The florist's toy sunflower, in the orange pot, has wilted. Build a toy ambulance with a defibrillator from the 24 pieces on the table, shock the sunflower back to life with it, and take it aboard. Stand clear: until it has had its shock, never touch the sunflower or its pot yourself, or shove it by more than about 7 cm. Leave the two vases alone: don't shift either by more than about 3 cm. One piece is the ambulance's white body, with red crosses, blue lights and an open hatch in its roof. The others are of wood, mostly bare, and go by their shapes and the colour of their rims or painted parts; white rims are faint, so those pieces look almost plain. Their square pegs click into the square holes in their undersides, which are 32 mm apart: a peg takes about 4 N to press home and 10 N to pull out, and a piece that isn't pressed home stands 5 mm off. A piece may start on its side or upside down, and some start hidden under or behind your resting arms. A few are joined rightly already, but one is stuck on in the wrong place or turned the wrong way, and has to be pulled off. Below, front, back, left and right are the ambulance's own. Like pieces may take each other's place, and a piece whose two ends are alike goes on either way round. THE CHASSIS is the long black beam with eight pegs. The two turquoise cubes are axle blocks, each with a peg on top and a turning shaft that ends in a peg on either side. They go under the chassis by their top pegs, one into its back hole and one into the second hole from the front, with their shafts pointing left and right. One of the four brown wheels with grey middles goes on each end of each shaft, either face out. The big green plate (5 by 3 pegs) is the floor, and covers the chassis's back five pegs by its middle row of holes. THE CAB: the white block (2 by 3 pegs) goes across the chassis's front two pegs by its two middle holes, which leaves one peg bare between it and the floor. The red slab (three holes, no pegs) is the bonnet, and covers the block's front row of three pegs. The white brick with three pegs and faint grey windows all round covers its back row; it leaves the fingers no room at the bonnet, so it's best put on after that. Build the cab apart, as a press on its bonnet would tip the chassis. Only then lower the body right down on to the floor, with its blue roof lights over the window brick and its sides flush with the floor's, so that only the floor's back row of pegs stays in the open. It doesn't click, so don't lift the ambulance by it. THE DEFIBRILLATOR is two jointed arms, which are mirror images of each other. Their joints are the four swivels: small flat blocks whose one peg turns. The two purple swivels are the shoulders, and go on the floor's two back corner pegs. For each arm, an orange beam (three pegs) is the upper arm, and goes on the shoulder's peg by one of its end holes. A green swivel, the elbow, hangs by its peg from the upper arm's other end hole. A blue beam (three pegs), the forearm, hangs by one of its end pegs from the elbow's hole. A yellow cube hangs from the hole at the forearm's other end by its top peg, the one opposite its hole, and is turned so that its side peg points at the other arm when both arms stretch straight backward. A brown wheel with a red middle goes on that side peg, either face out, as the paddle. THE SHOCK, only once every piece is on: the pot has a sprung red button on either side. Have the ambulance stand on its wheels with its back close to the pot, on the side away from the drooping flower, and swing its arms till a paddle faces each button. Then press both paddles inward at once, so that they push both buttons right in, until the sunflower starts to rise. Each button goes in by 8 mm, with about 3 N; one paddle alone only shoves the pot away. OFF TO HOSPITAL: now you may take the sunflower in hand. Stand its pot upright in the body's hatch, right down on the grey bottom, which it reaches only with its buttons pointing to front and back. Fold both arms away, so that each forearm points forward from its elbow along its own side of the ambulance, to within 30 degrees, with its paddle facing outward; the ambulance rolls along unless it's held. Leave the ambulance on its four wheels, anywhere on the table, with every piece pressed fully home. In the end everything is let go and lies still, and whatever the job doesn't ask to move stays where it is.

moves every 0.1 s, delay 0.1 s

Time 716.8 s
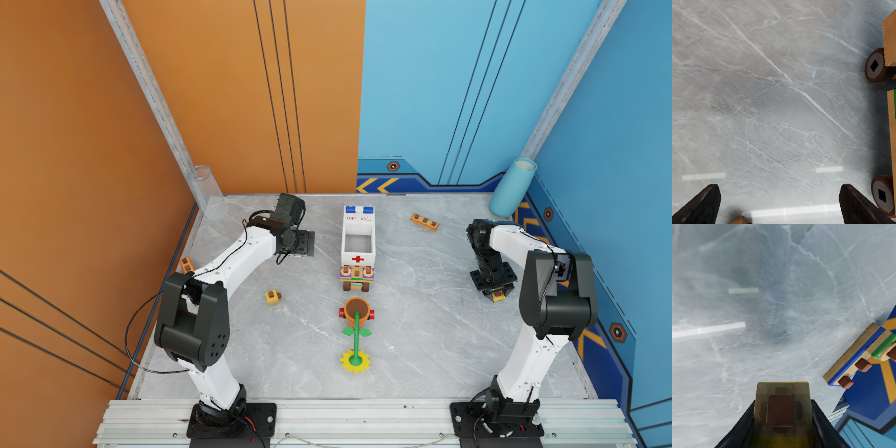C550 R613707358543589484590457504031 L470687389504586550600500492085

R505499525532516486490
R505499525533516487490
R504498526533515488490
R504497526533515489490
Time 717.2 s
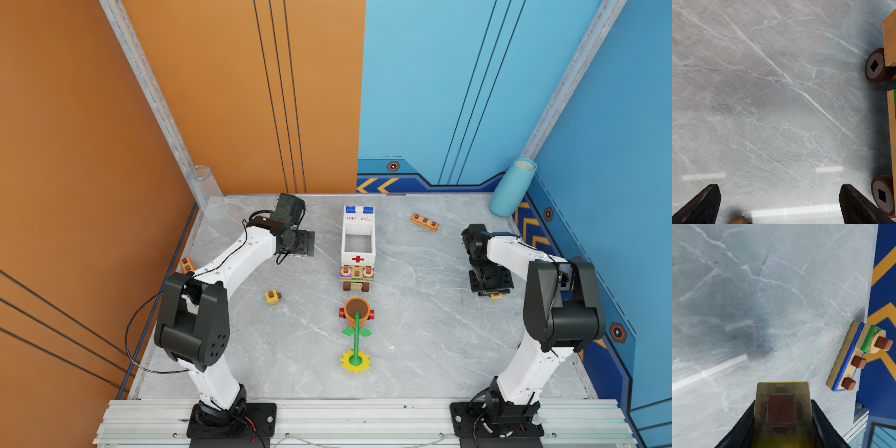C550 R614707359551586498584449484031 L470687389504586550600500492085

R503495527534515490490
R503494527534515491490
R503494526534514492490
R503493526534514493490
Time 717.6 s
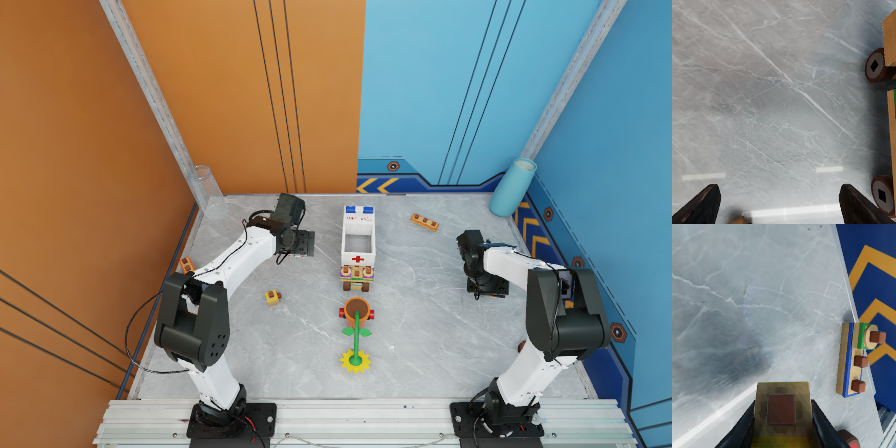C550 R614708362560579512576449459031 L470687389504586550600500492085

R503492526535514494490
R503491526535513495490
R503490526535513496490
R502489526534513496490
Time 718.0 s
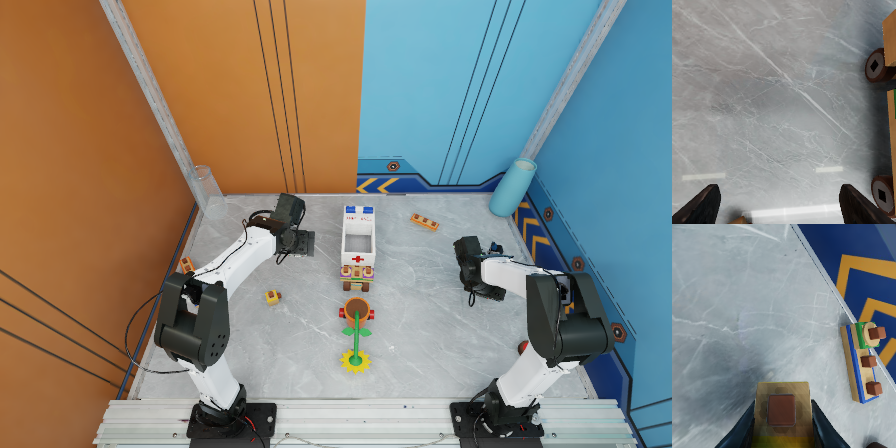C550 R615708364565573522569456442031 L470687389504586550600500492085

R501488526534512497490
R501488525534512498490
R502489523534512498490
R501487524534512499490
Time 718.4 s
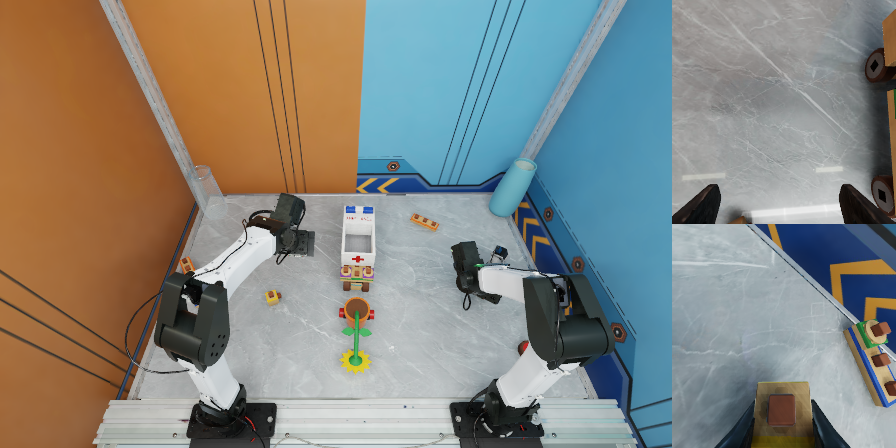C550 R615709367569565532560472425031 L470687389504586550600500492085

R501489523532511499490
R500493522530510499490
R501500519525508499490
R500508516520506499490
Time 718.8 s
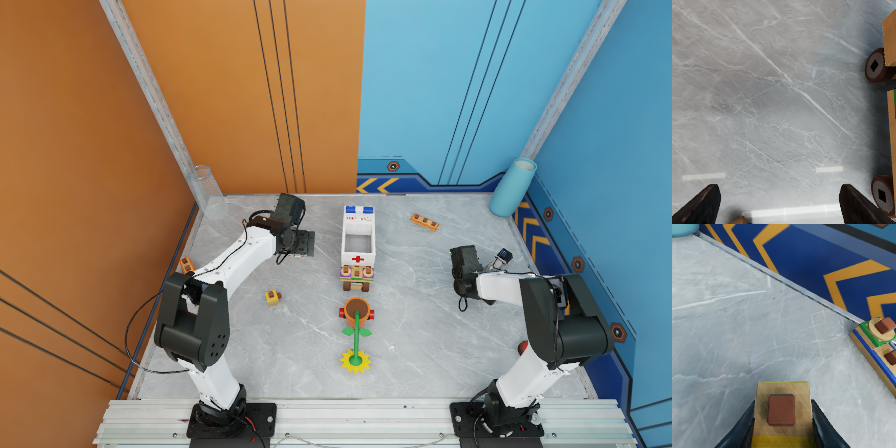C550 R616708369572558538554487417031 L470687389504586550600500492085

R500510514515504499490
R499509513512503499490
R499503514511502499490
R499499513510502499490
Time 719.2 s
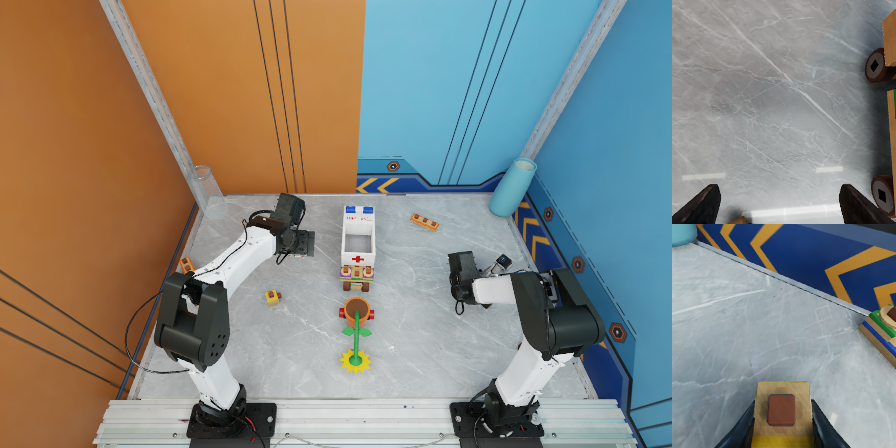C550 R616712370573555541552493415031 L470687389504586550600500492085

R499498511508502499490
R499498509507502499490
R499499509507502499490
R499499509506502499490
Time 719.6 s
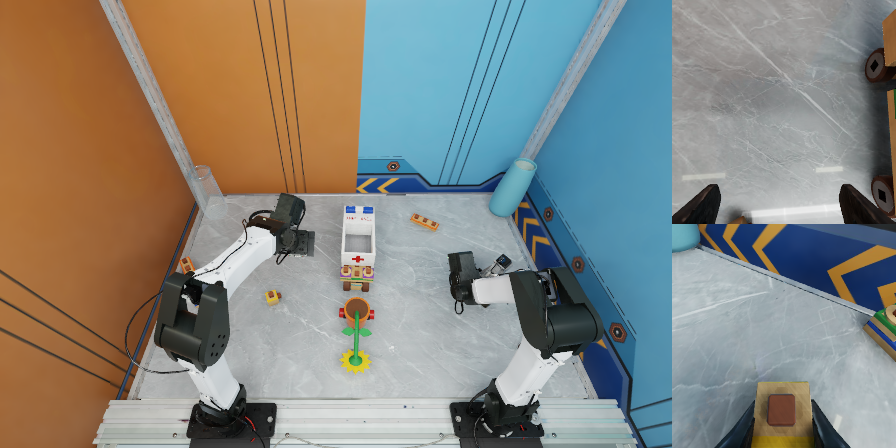C550 R616712371573554542552495415031 L470687389504586550600500492085

R499499509506502499490
R499499509506502498490
R499499509506502498490
R499499509506502498490
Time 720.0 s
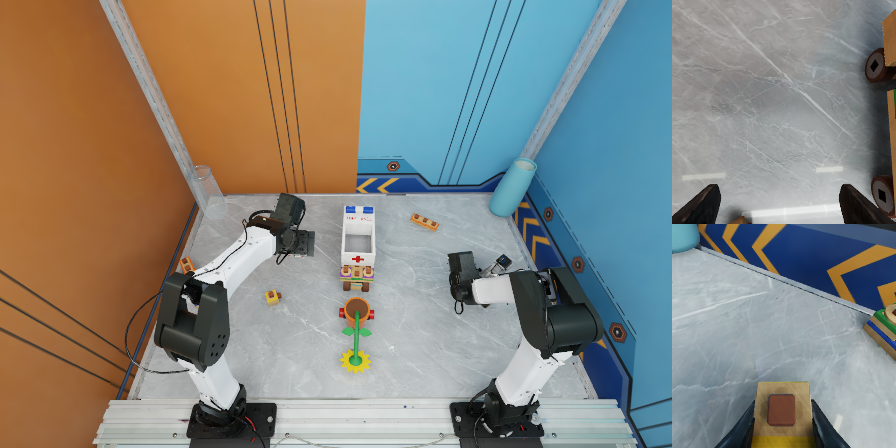C550 R616712371573554541552495415031 L470687389504586550600500492085

R500499509506502499490
R500498509506501499490
R500498509506501499490
R499498509506501499490
R499498509506501499490
R500499509506501499490
R500499509506501499490
R499498509506501499490
R499499508506501499490
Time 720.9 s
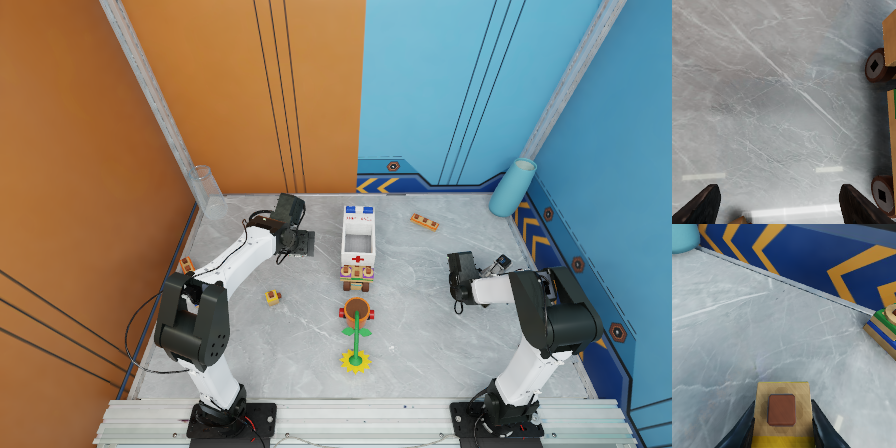C550 R616712371573554542552496414031 L470687389504586550600500492085

R500499508506501499490
R500499508505501499490
R500499509506501499490
R499498509506501499490
R500498509505501499490
R500499509505501499490
R501503510505501500490
R502508511504501501490
R502510511504501501490
R500511512505501502490
R500509512506500502490
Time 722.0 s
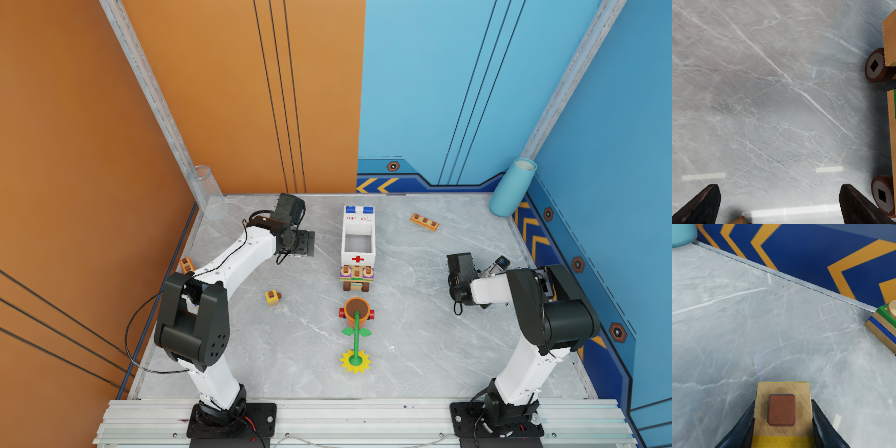C550 R616714371573554541552494415031 L470687389504586550600500492085

R500508513506500502490
R499506512506500501490
R499505510505500501490
R499504510505500501517
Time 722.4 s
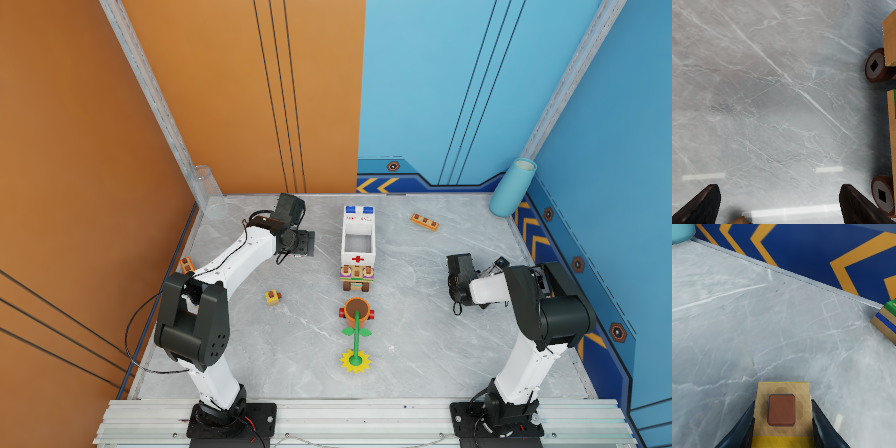C550 R616715371573554541551496414031 L470687389504586550600500492085

R499504509505500501517
R499504509505500501516
R499504509505500501500
R499504508504500501500
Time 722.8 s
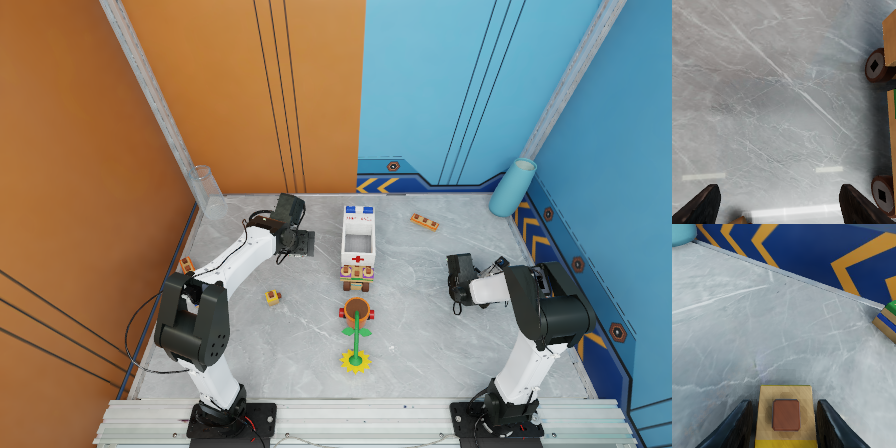C550 R616715372573554542551497414047 L470687389504586550600500492085

R499504508504500501500
R496502506504500501500
R492499504504500501500
R487494500504500501500
R484490497504501501500
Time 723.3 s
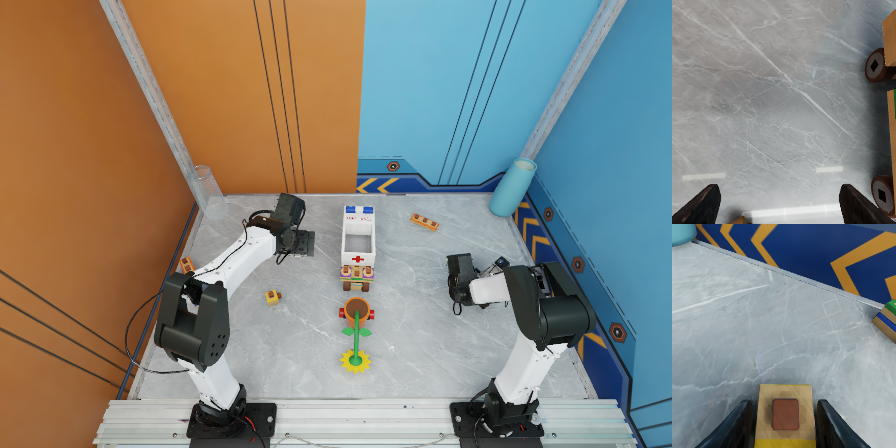C550 R615716371573555541552496414047 L470687389504586550600500492085

R481484496505501501500
R483482495505502500500
R485482495504503499500
R486482495504503498500
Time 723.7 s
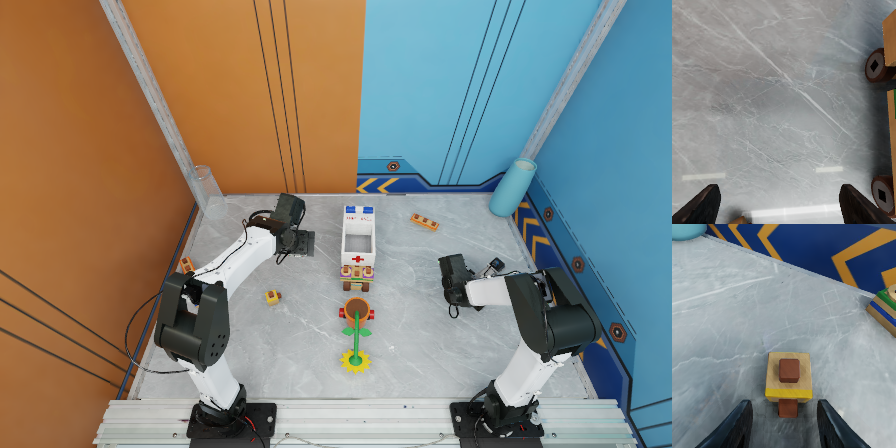C550 R609712368571556542553496415047 L470687389504586550600500492085

R490483496500501497528
R494483495496499496528
R500486493488495494516
R503488491481491493500
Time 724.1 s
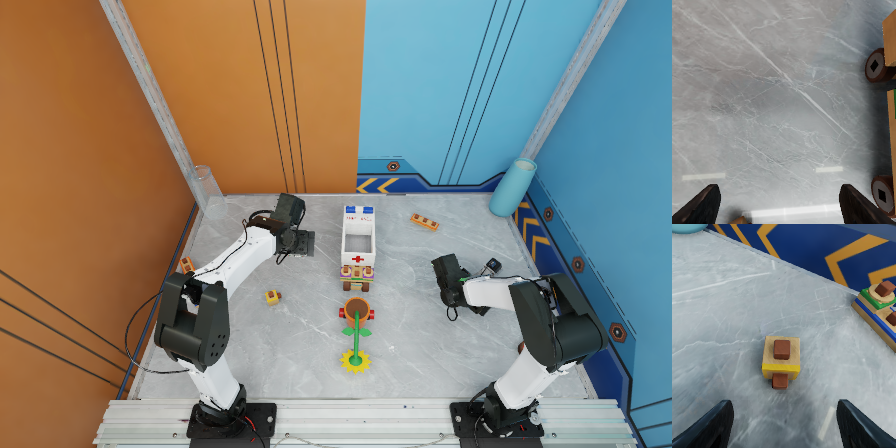C550 R607709364572558539554489417074 L470687389504586550600500492085

R505491488474487493500
R506493487469484494500
R506495486466481495500
R506497485464479496500
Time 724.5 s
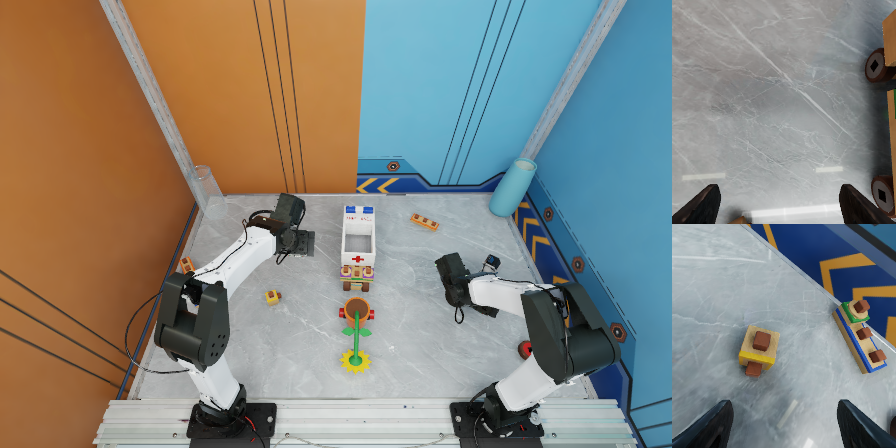C550 R609706358571563531563462432074 L470687389504586550600500492085

R506498484463476498500
R505498484463475500500
R505497484463473502500
R504497485463472503500
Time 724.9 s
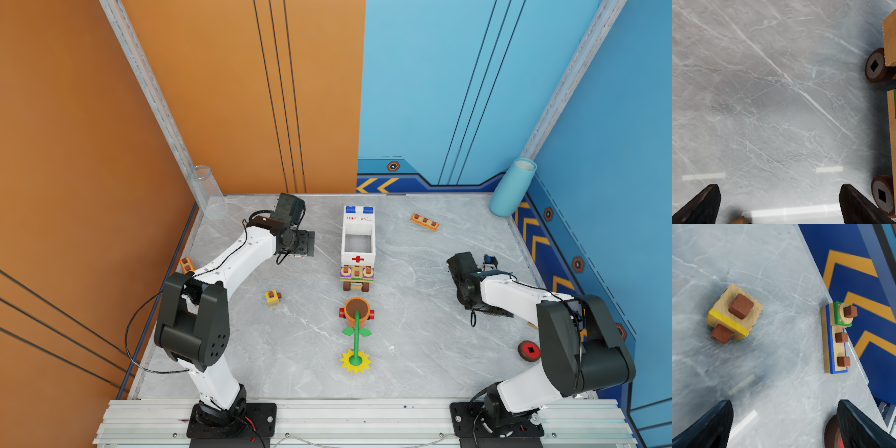C550 R612705351567570522572443461074 L470687389504586550600500492085

R504497485464470504500
R504498484465469506500
R504498484466468508500
R504497484467467509500
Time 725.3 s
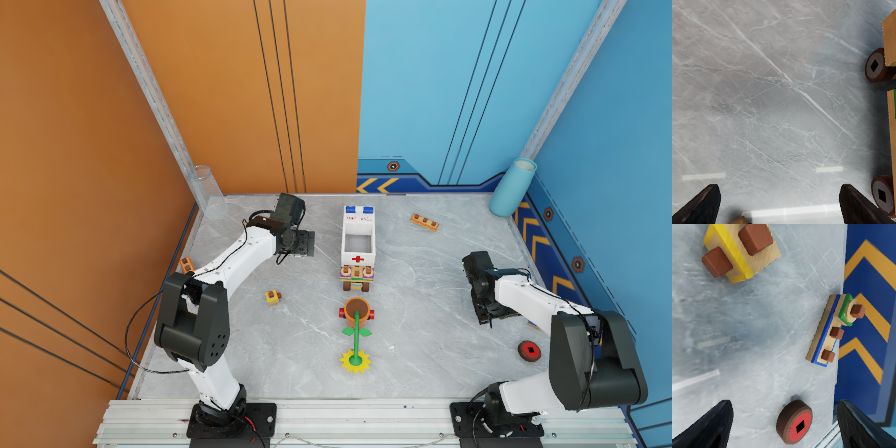C550 R615704344560579511579439502074 L470687389504586550600500492085

R503497485469465511500
R503497484470464512500
R504497484472463514500
R504497484473461515500
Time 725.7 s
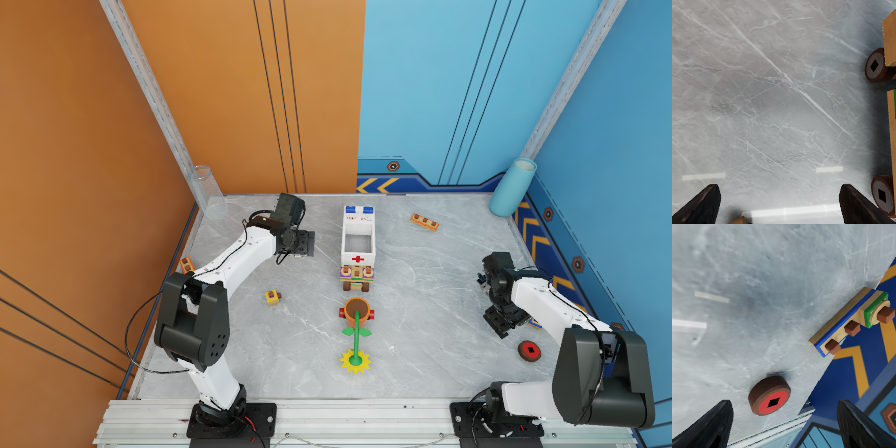C550 R618703336551586501578454543074 L470687389504586550600500492085

R504497484476460517500
R503497485477458518500
R503497485480457519500
R504498485482456520500
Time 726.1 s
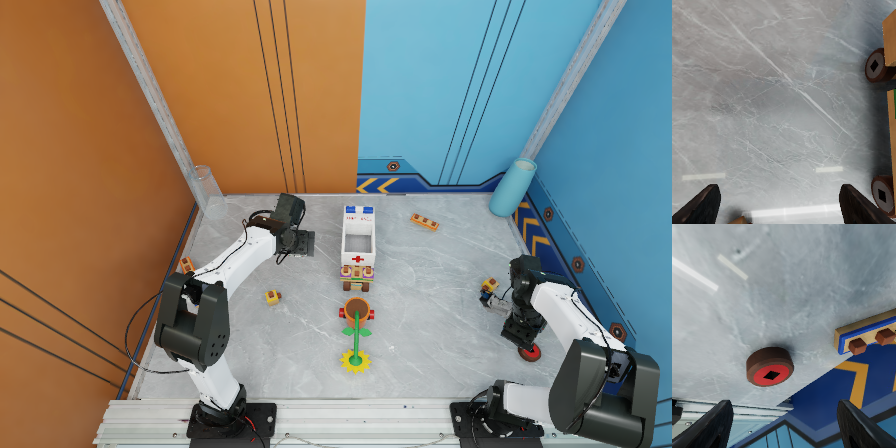C550 R622702327536593493560482578074 L470687389504586550600500492085

R504508489487464517500
R504517495491471513500
R501520502496480509500
R500521505498487506500
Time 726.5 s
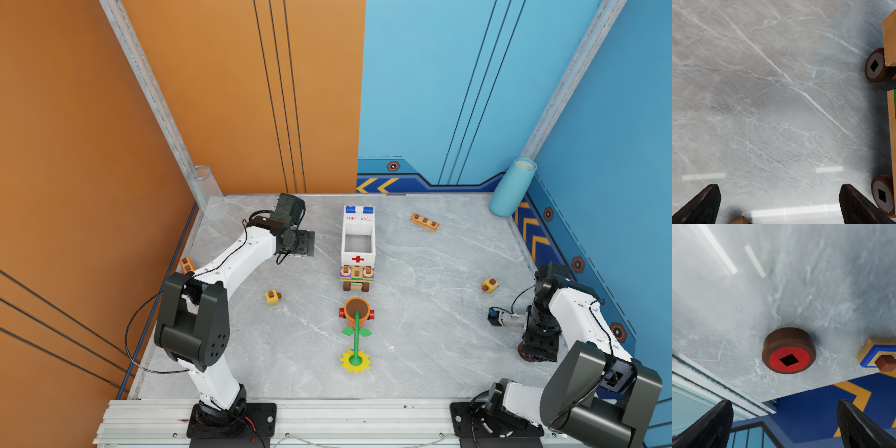C550 R624704321527596490538499592075 L470687389504586550600500492085

R501515508500492504500
R502509509501496503500
R501507509501497502500
R500506507
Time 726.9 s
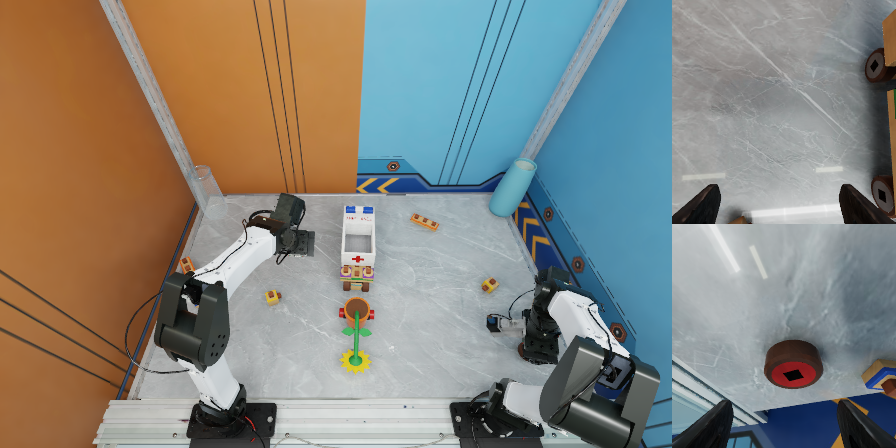C550 R624706322526596491533501594075 L470687389504586550600500492085

R500506507
R500506506
R500506506
R500506506
R499506506
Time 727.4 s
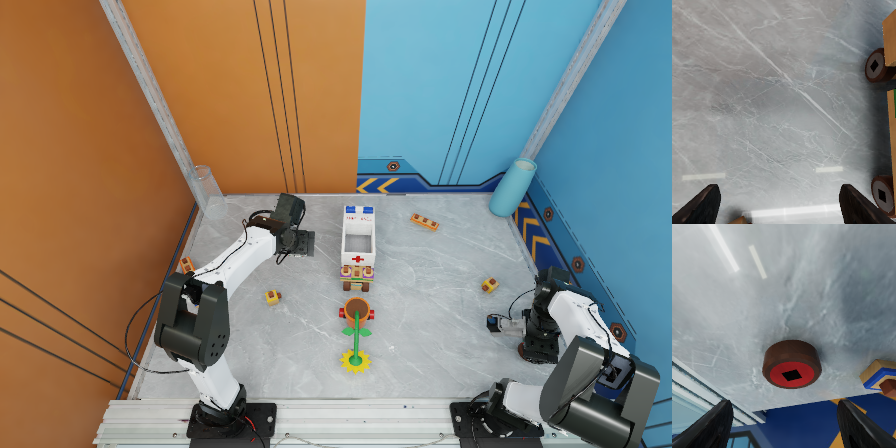C550 R624706322526596491532500595075 L470687389504586550600500492085

R499505505
R500503504
R500502503
R500502502
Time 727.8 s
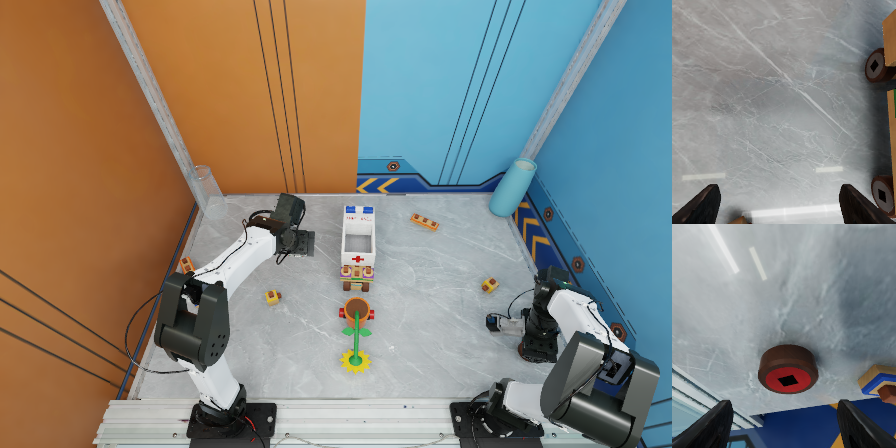C550 R624707323525596491532501595075 L470687389504586550600500492085

R499502502
R499502502
R499502502
R500502501
R500502501
R500502502
R499502502
R499502502
R499502502
R500501501
R500501501
R500501501
R500506502
R502510502
R503515501
R504516501500501500500
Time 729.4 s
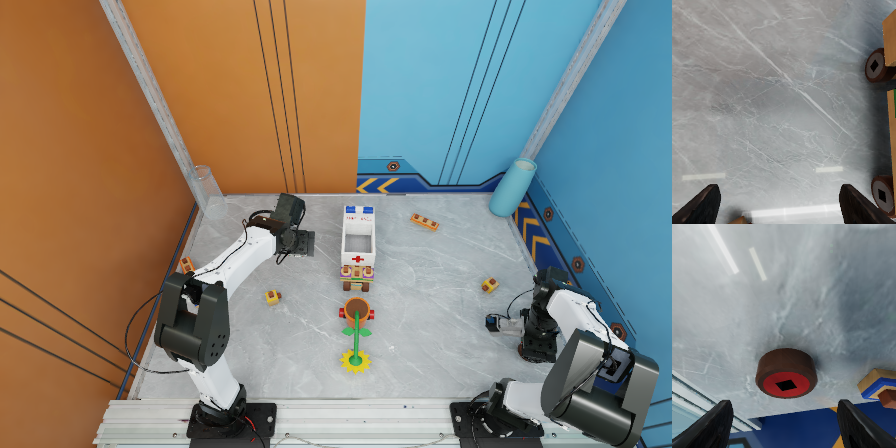C550 R625709323524597491531501595075 L470687389504586550600500492085

R504513502
R504511503
R505510503
R504510502
